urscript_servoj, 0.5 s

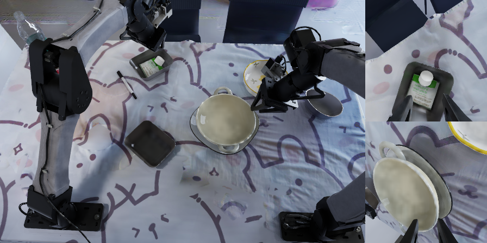R joints 12 98 70 -56 -26 12, 302 -183 105, -1 46 -89, 2 -89 -46, 27. L joints -20 136 128 -57 5 12, 525 128 114, 36 -21 -91, -54 -84 -2, 42. Camera -77 -1 737, 46 4 -89, 5 -100 -2
servoj([0.2091, 1.7168, 1.2285, -0.9747, -0.4608, 0.2154]) # right
rq_move(180) # right
servoj([-0.3432, 2.3770, 2.2347, -0.9960, 0.0832, 0.2060]) # left
rq_move(139) # left

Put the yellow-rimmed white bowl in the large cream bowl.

servoj([-0.0046, 2.0030, 1.7161, -1.2493, -0.2736, 0.1525]) # right
rq_move(162) # right
servoj([-0.3432, 2.3770, 2.2347, -0.9990, 0.0835, 0.2063]) # left
